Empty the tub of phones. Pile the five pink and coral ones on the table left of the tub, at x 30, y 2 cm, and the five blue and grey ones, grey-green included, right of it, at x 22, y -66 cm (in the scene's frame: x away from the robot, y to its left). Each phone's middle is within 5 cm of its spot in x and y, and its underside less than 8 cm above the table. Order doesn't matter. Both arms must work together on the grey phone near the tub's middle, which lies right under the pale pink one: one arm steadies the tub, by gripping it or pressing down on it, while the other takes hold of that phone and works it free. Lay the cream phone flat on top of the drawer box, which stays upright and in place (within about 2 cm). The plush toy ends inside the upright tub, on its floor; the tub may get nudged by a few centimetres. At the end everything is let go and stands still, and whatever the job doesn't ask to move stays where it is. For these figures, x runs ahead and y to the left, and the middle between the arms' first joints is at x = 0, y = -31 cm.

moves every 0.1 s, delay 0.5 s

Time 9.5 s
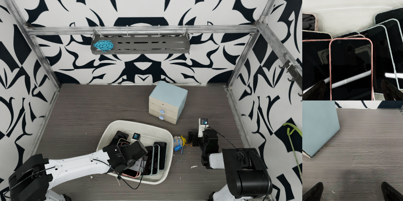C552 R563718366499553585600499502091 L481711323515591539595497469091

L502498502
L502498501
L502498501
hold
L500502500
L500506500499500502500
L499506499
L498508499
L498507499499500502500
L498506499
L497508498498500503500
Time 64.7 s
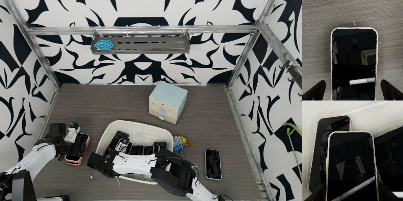C552 R462722332502581559592522466075 L406719341502593538599503486090

R504474505501498505490 L501508493497500500500
R508460509502497507490 L501508492497500500500
R507460509502497507490 L501508492497500500500
R508453517503494506490 L500506493
R511452524503491504490 L500503493498500500500
R516452527503488502490 L501501494499500500500
R518450530503487501490 L502495495501500500500
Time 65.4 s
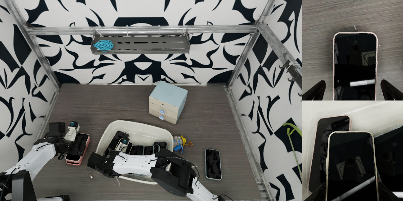C552 R463721332502581559592521467075 L406718342502592539599504486090

R516449530503485501490 L503492496501501500500
R515449529503484501490 L504489496502501500500
R509460519503487502490 L503494495
R514456523503484501490 L508487496500501500500
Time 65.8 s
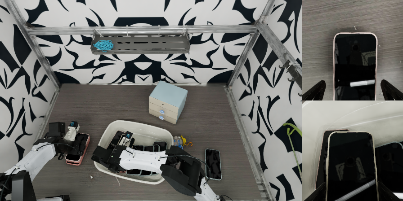C552 R468712337499581559594521472075 L406717342502592540599504486090

R520450529503481499490 L513479498501502500500
R523446531503480499490 L519476499
R524443534505481499490 L520478499498501500500
R518442530505481501490 L520485496495500500500
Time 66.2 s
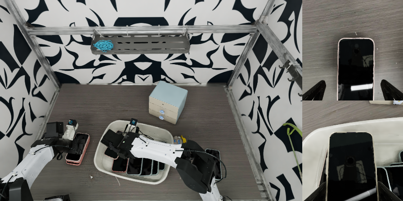C552 R475702346496581559596519481075 L406712343501589546599505487090

R506451519505484503490 L512497492493499500500
R506454519505484503490 L514503493493498501500
R511455522505483502490 L519506494493499501500
R515452528506482502490 L527504498495500501500
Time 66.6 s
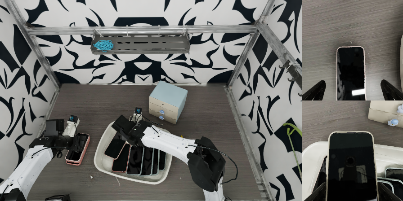C552 R485695356494583556599512493075 L412702346505586551598506481090

R513455525507486504490 L518505498495498501500
R513459525507485504490 L517507499495497501500
R513463526507484503490 L518508500495497502500
R515462531507482503490 L526508502495499502500
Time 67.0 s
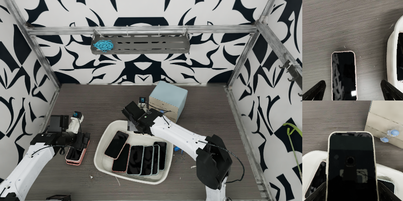C552 R489689361491584553600507506075 L418699346506586550598506479090

R510464527508486505490 L517508500496498502500
R511471529507485504490 L516509501496497502500
R511479529506483502490 L518509502497497502500
R514480535506481501490 L526509504497498502500
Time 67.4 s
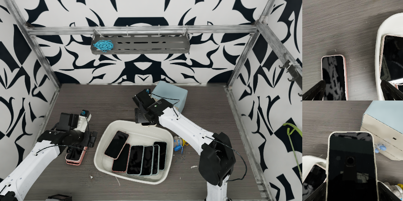C552 R496685369489585552599504514075 L426697347508586550597505476090

R509480529507485503490 L518509503497498502500
R511480530507485502490 L517508505498497502500
R511479530507483502490 L519508506499497502500
R513478537508481502490 L527508507499499502500
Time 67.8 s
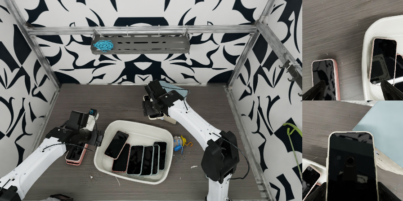C552 R504681377485585551597502525075 L435697348510587549596504473090

R509479529508485503490 L519508505499498502500
R513480528507485502490 L516511506499498502500
R512480528507483501490 L517514506499498502500
R512478533507482502490 L522517507499499503500
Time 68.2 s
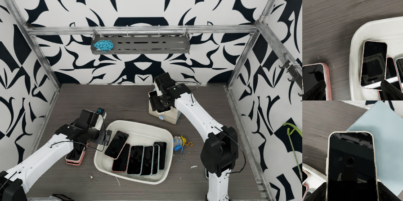C552 R512681386483586548594499535075 L443698349511587548596504471090

R508480525507486503490 L516515505499498503500
R508485520506487503490 L512517505500498502500
R504489514505487503490 L510519506500497502500
R500488515506488504490 L510521505
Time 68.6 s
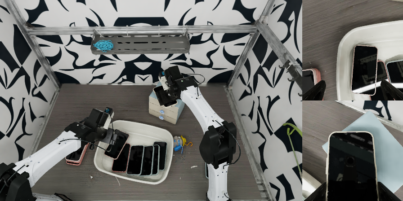C552 R519681395481586547590496544075 L450699351512587547595504469090

R496491512507490504490 L507525503499498503500
R496491510507492505490 L503523502500498503500
R494491509507493505490 L500522501500498503500
R493490510508494506490 L499525498498498503500
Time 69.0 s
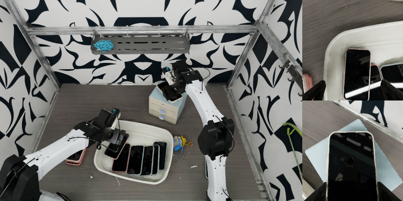C552 R526682402479587545586494551075 L456702352513587547594503467090

R492491510508495506490 L497526497497498504500
R493494509508496506490 L496526496497498504500
R493495507507496505490 L496525495497498504500
R494496505506496504490 L495524495497498504500
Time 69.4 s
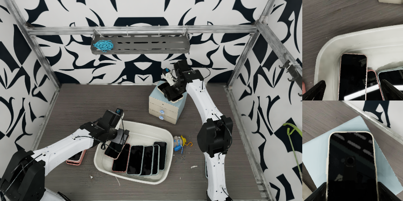C552 R527685403478588543583494555075 L460704354514586549594503467090

R494495505505496504490 L495521495497498504500
R495494504505497503490 L495519495497498504500
R496494503504497503490 L495518494497498504500
R496494503504497503490 L494519494497498504500
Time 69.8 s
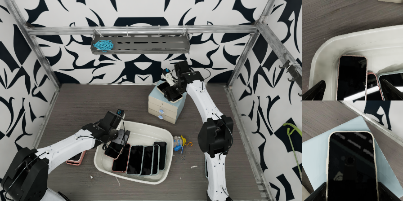C552 R526686405476586545583494556075 L460707354514586549594503467090

R497494503504497503490 L494519493497498504500
R496493502504497503490 L494519493496498504500
R496493502504497503490 L494518493496498504500
R496493502503497503490 L494517494496498504500
